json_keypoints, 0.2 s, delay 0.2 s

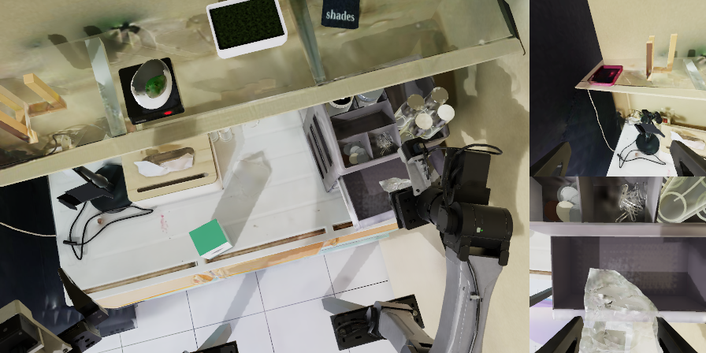R 245 -285 247, 36 3 -93, 7 -100 0, 63. L 210 310 498, 91 36 -22, 33 -93 -15, 92. Camera 161 15 1096, 21 -5 -98, -24 -97 0
{"right": {"points": [202.2, -288.3, 359.2, 242.2, -243.5, 247.3, 248.1, -326.5, 247.1]}, "left": {"points": [100.8, 266.9, 524.5, 228.2, 257.9, 489.4, 191.1, 362.1, 506.8]}}

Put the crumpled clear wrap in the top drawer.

{"right": {"points": [214.0, -286.1, 337.0, 256.3, -243.1, 225.8, 262.0, -322.5, 225.8]}, "left": {"points": [100.7, 267.1, 524.4, 228.1, 257.9, 489.6, 191.2, 362.2, 506.8]}}
